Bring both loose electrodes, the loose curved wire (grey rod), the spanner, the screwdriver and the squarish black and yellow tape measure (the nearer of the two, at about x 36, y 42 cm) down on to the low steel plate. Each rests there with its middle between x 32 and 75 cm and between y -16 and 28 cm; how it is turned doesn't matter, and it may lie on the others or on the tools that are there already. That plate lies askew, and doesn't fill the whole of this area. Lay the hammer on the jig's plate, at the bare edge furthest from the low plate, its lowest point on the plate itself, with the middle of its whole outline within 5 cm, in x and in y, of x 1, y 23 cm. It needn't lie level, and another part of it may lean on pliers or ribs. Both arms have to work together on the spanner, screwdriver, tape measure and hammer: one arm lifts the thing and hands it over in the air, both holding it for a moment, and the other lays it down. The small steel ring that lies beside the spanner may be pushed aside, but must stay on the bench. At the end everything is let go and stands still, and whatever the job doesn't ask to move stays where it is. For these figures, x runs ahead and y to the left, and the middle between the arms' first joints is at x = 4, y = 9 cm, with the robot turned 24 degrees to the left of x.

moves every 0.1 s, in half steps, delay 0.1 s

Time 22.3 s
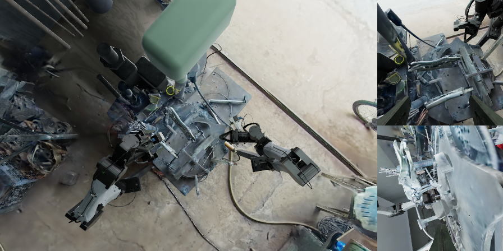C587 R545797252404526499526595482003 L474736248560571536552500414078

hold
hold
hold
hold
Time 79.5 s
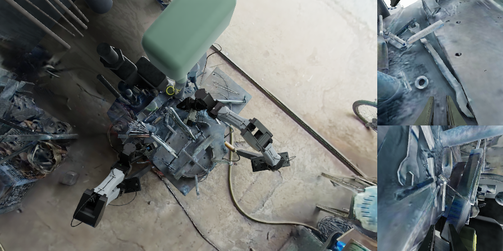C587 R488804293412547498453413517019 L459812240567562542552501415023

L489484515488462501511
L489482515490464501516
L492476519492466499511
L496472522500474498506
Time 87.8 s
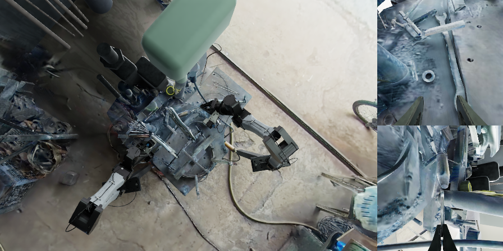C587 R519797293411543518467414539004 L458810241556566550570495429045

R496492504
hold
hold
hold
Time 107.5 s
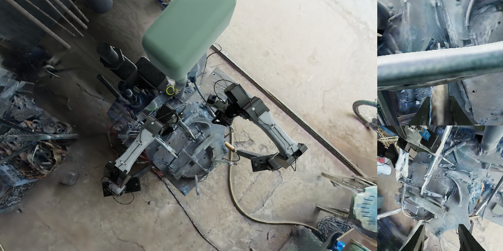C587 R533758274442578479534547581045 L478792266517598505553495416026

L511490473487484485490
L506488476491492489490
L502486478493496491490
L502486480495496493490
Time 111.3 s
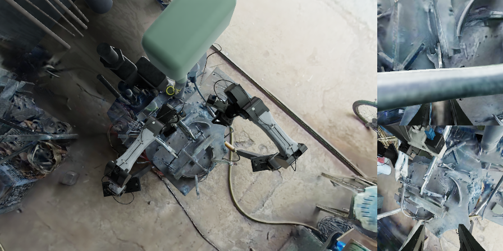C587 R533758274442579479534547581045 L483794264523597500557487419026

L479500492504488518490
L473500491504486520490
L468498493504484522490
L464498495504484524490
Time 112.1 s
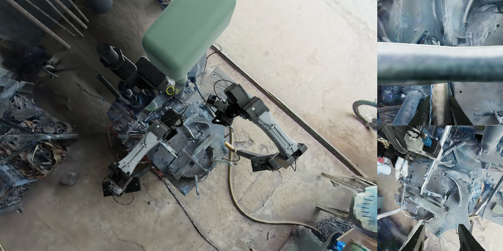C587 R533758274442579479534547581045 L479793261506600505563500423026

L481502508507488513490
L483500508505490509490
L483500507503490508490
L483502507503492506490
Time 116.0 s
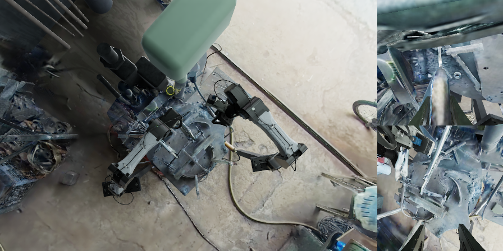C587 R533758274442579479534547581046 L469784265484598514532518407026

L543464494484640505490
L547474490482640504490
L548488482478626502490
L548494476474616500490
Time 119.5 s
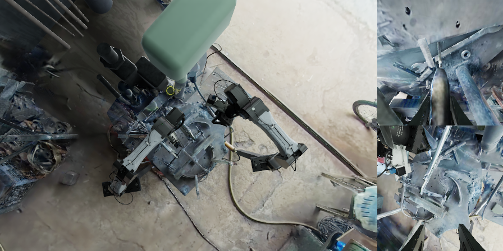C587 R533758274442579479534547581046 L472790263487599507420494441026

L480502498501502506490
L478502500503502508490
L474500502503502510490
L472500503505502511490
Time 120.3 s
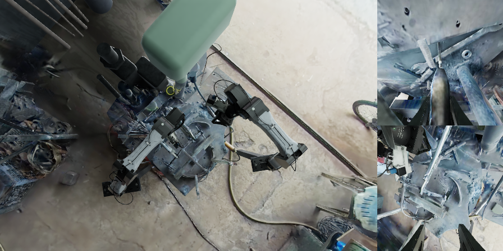C587 R533758274442579479534547581046 L473790264487599508418494443026

L465500511509502515490
L465500511509500515490
L465500509509500515490
L465500509509500515490
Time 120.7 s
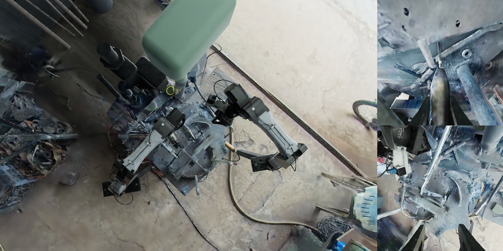C587 R533758274442579479534547581046 L473790264487599508418494443026

L465500509509500515490
L467500509507500515490
L473500506503500512490
L484498505501500506490
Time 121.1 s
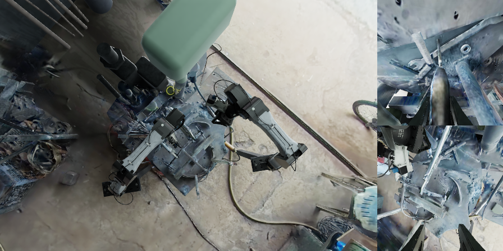C587 R533758274442579479534547581046 L470791265483598512418492443026

L488498503
L488498503
L488498503
L488498503
L490498503
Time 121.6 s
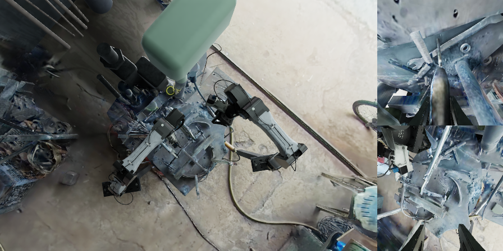C587 R533758274442579479534547581046 L470791265482598512418492443026

L492498501
L498496500
L504496500
L506496499
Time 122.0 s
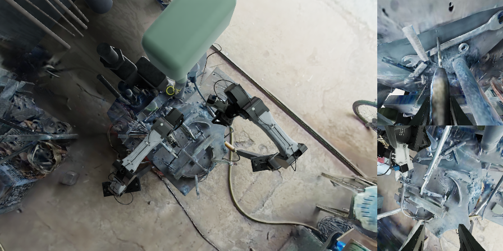C587 R533758274442579479534547581046 L468791265480597512418490443026

L506496499
L506496499
L506496499
L506496499
L506496499
L506496499
L504496498
L502498502
L500500504
L498500504502500500490
L497500506
L497500506
L497500506
L497500506
L497500506
L497500506
L497500506
L498500504
L498500504
L496500504
L496500502
L496500502
L496500502
L496500502
L502500496
L511498491
L513498487
L519496488
L517482486
L515466485504500496490
L515452487505500494490
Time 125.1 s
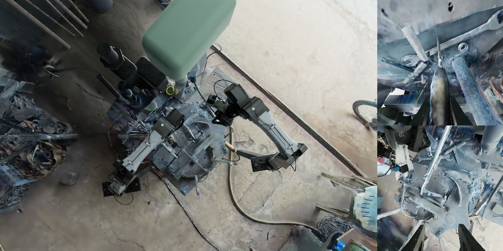C587 R533758274442579479534547581046 L468790265478597512418489443026

L519442490507500491490
L533430491502504476490
L553426487494508455490
L574412481486514432490
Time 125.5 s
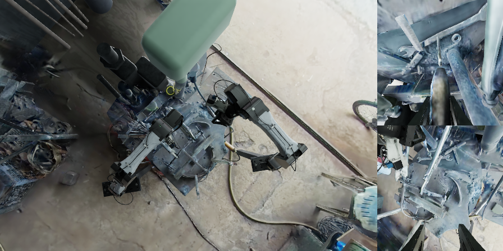C587 R533758274442579479534547581046 L465782266478596517418491444026

L591402472480518416490
L605400467478520408490
L614404462479520404490
L616416462480520410490
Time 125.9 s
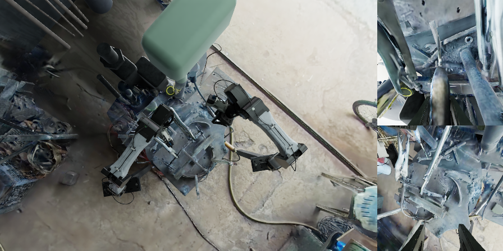C587 R533758274442579479534547581046 L471770267510599514417516447026

L616422466484518412490
L625432471488518413490
L629442472488518413490
L655472474492524413490
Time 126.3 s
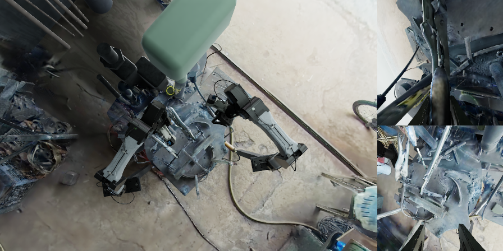C587 R533758274442579479534547581046 L482762271543588518425546452026

L691492481496528407490
L688516469491532419490
L669530453488534435490
L639526454485530448490
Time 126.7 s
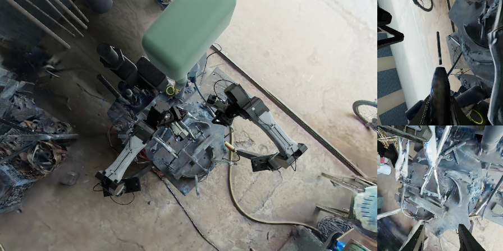C587 R533758274442579479534547581046 L506761280576558529449581470025

L616538456482530460490
L583546451476526478490
L559540447473526485490
L547526444477524490490
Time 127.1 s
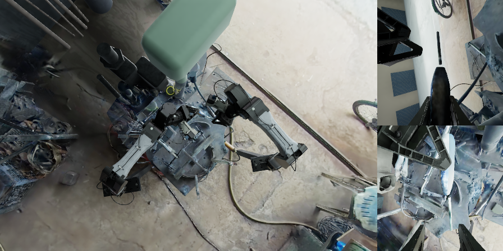C587 R533758274442579479534547581046 L515764281583548528459587472025

L547518446479524488490
L545518448481524490490
L545518448481524490490
L540514453483524490490
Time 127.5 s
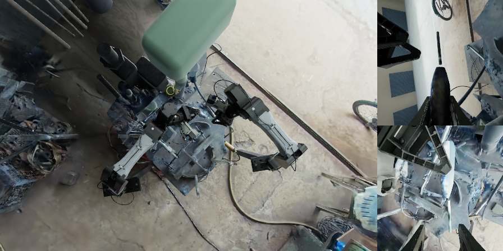C587 R533758274442579479534547581046 L517765279584548524459587471025

L527508464487518493490
L516496477493514493490
L509486485497510494490
L507486491499506494490
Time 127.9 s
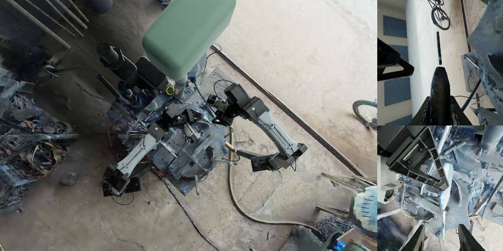C587 R533758274442579479534547581046 L520767275587547517459586468025

L504488496
L502492500
L500494502
L500494502
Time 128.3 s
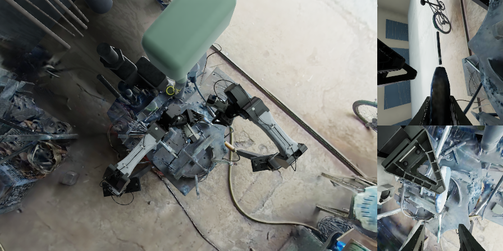C587 R533758274442579479534547581046 L521767274588546514460586468025

L500494502
L500496502
L500496502
L500496502
hold
L500496502
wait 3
R489516489494506495500
R478532480489512493500 L500496502
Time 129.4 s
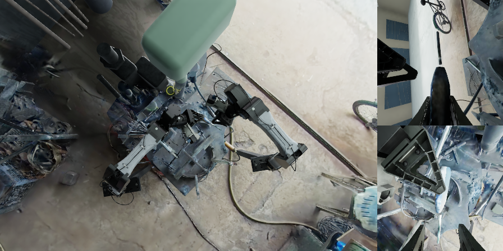C587 R533758274441578479535547581046 L521766274588546514461586468025

R470548477487512491500
R466552473489510491500
R468548479493508493500
R474548482495506493500
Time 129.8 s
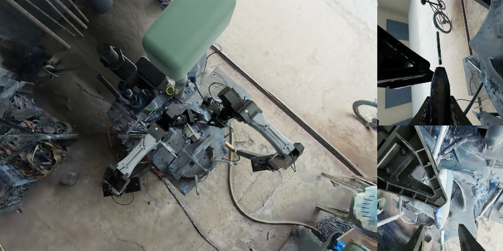C587 R527766271442579478539550578046 L521766274588545515461586468025

R485532489494506495500
R495518491496504496500
R498510496
R498508498
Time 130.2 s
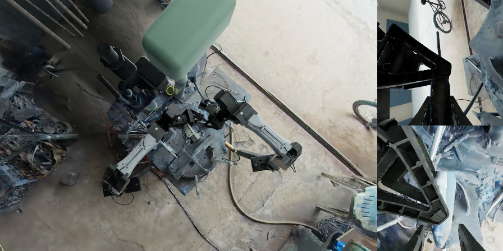C587 R526769270443579478541551576046 L521766274588545515461586468025

R498506498500502498460
R498506496500500498460
R498506496500500498476
R500506498500500496482
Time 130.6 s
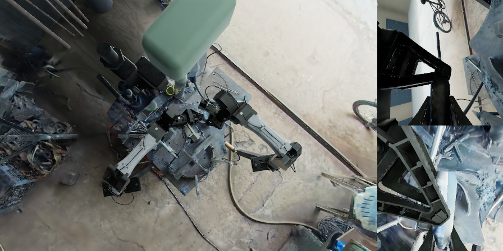C587 R525769270442579478541551576019 L521766275588546515461586468025

R500506498500500496482
R500506498500500496482
R498504498
R498504498
R498504498
hold
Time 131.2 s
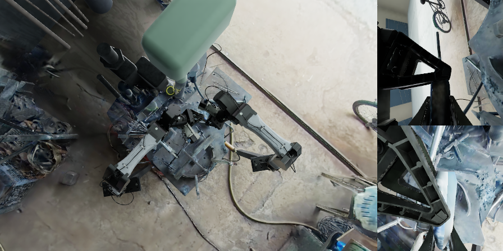C587 R525770270443579478541551576019 L521766275588546515460586468025

hold
L500498500500502500526
L500498500500502500526
L500496500500502500520
R499496508 L496508498
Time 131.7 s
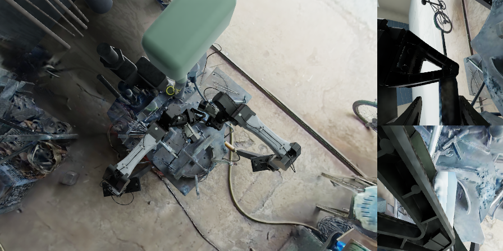C587 R525771269445581478542549576019 L521765275588545515461587469050

R499494508 L480502498
R499494508 L466494497500500502500
R512496517500502502490 L453488484496498500500
R526496528502504502490 L440480474492494499500
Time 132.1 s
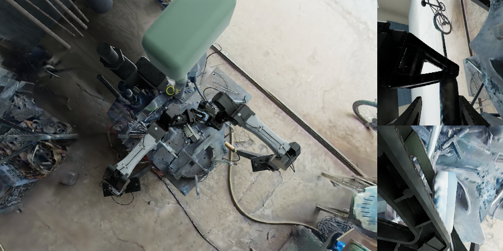C587 R525771269446581478543549576019 L519765274588545513461586468050

R543532552507508495490 L421476441476484494500
R556570567511510489490 L410480413461476488500
R569614579516510479490 L390490387443468483500
R579640586517510473490 L377498378432462478500
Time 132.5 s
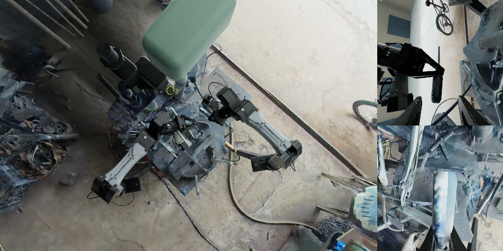C587 R532778279447583485549545575019 L507759261590542516469584455050

R582652592519508470490 L367516377422460473500
R584656592519506470490 L366532379416458470500
R582656588521502472490 L365564391412456470500
R581656586520500474490 L366586401410452470500
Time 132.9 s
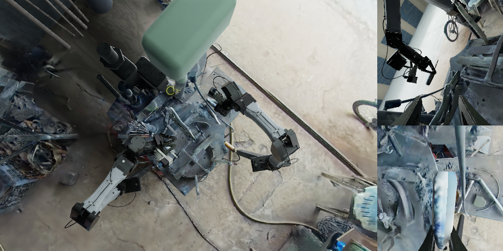C587 R542803294457590495558532575019 L484759240592532522495566425050

R577658579518494476490 L381622437412446476500
R573660577518490478490 L396648468413442482500
R568664570516484481490 L419674509418438493500
R562664568516480483490 L431688534424434501500
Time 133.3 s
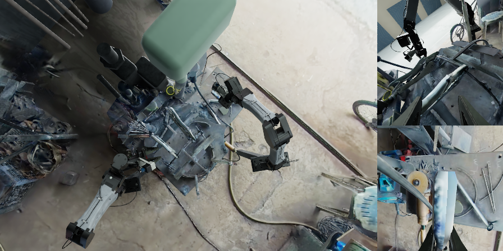C587 R551828309464593504559520578019 L467776232589531535524533409050

R554664565517476486490 L443678547435436510500
R541656574521472490490 L447676547438438516500
R533646579525470494490 L459646536450448518500
R529642581524470496490 L463618527460458516500
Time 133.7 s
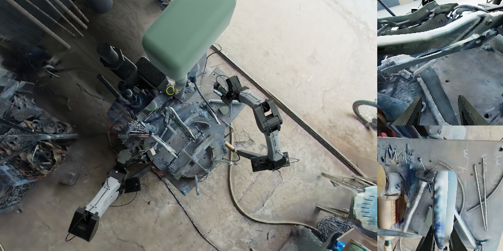C587 R558858318468594507551512585019 L463799240576545546548508413050

R526628567522472498490 L471580511475472514500
R521614558520474500490 L476554498483482510500
R514582543516480501490 L482532494491490507500
R507558537516484503490 L483528492493492507500
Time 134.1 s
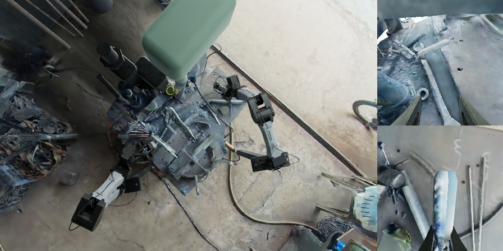C587 R561878326468594510542505590019 L461805243571552548556502417050

R502524524512490503490 L485528491495494508500
R500504518508492503490 L485526491495494508500
R501494514506496503519 L487526489495496508500
R501494514504496504519 L491520491495498506500
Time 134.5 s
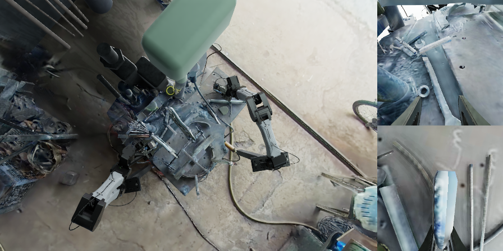C587 R561884328467594512538502592020 L460807242569553550557502418050

R503498510504498502516 L495512493
R503498510 L496506496
R506500505 L498504496
R504502502
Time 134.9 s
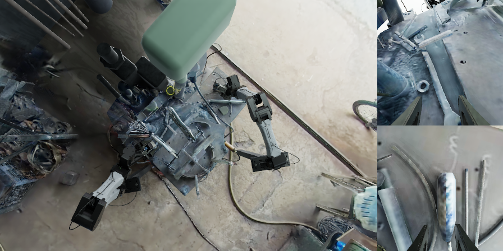C587 R561883329466593513537500593036 L459808242567555549558502419050

hold
hold
hold
hold
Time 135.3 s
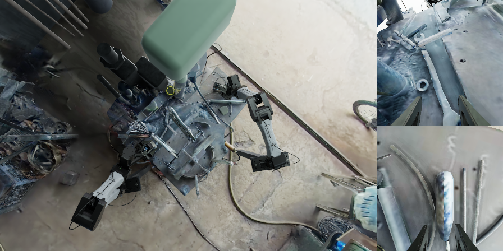C587 R561883330466593514537500593036 L459809241567555549558501419050

L504506500498502502500
L508514503494502503500
L510520503492502503500
L513516509494502503500
L515508515496502502500
L516500524498502500500
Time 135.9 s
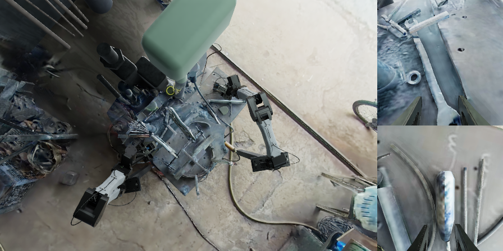C587 R561883329466593513537500593036 L459814239566561544557498418050

L516500520
L512502517500502502500
L511504515
L509504513498500502500
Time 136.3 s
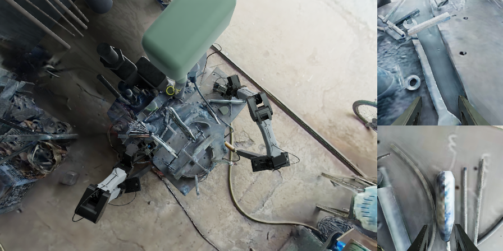C587 R561883329466593514537500593036 L461815241567561543556497417049

L505504509
L503504506
L503504506
L503504506
L503504506
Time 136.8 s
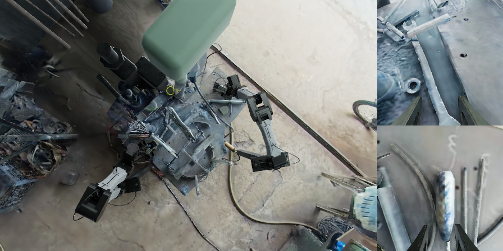C587 R561883329466593514537500593036 L461815242567561542556497417049

L501504506
L500504502
L500504500
L498504500
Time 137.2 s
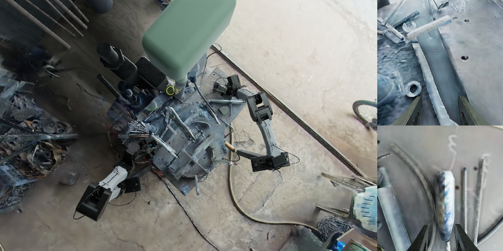C587 R561883329466593514537500593036 L462815242567562542555497417049

L498504498
L498504498
L498504498
L498504498
L498504498
L498504498
L498504498
L498506498
L498508498
L498508498498498500492
L496508496498496502492
L496508496498490502490
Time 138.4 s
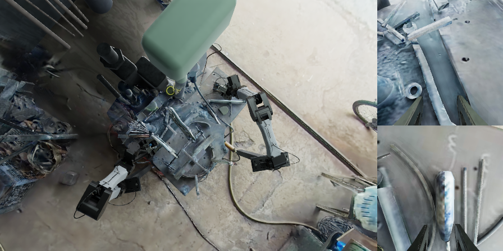C587 R561883329466593514537500593036 L462815243567561542556496417045

L494508495498486502493
L492510495500484504473
L488510497500482504475
L484514495499484506481
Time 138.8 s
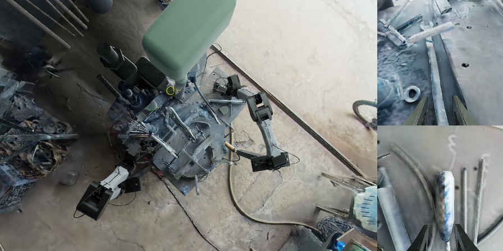C587 R561883329466593514537500593036 L464814243566560545560494420033

L480516494499484508482
L480516494499488508483
L480516494499490506483
L480516494499492506490
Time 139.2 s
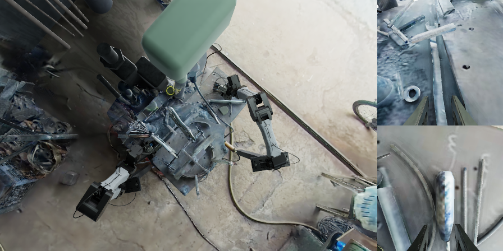C587 R561883330466593514537500593036 L464814243564560548562495422032

L480516494499492506490
L480516494497492506490
L480516494497494506490
L483516492497496506490
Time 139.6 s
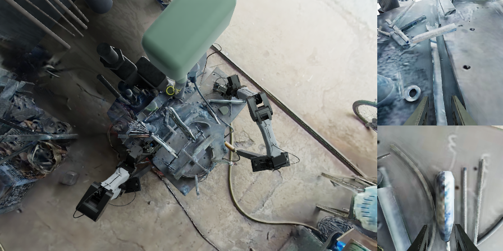C587 R561883330466593514537500593036 L464814243564560549563495423032

L485516493497496506490
L487514493497498506490
L487512493497498506490
L486512495497498506490
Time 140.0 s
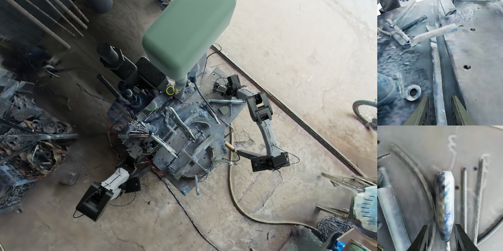C587 R561883330466593514537500593036 L464814243564559549564495423032

L486512495499498506490
L488512495
L488512495497498506490
L488512495497498506490
L488512495
L488512495
L488512495
L488512495
L488512495
L498502498500500500490
L508492499502504496490
L499490494500502496490
L487488485494500497490
L478482478492500497490
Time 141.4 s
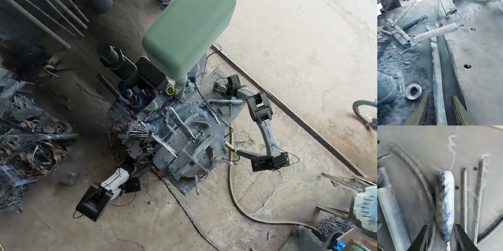C587 R561883330466593514537500593036 L463814242562561549565495424032

L476476474490502495490
L478472474491504493490
L482468472493506491490
L486462473495508489490
